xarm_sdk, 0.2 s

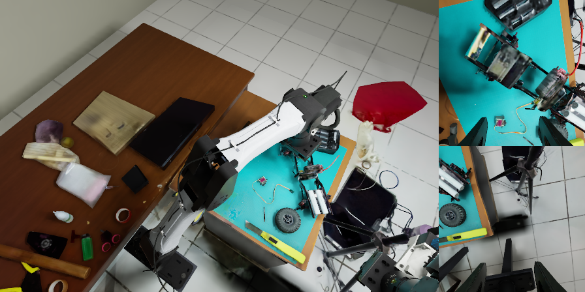R 221 -251 225, 28 -5 -96, -20 -98 0, 54. L 457 6 138, 21 -15 -97, -24 -97 9, 57. Camera 45 13 784, 40 26 -88, 54 -84 0
right.set_servo_cartesian([221.1, -251.0, 225.4, -179.9, -16.6, -11.4])
right.set_gripper_position(495)
left.set_servo_cartesian([457.4, 5.5, 137.6, 174.5, -13.9, -12.8])
left.set_gripper_position(526)

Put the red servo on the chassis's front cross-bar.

right.set_servo_cartesian([221.4, -250.9, 225.7, -179.8, -16.7, -11.5])
right.set_gripper_position(498)
left.set_servo_cartesian([437.1, 20.9, 134.0, 177.0, -11.2, 2.2])
left.set_gripper_position(481)
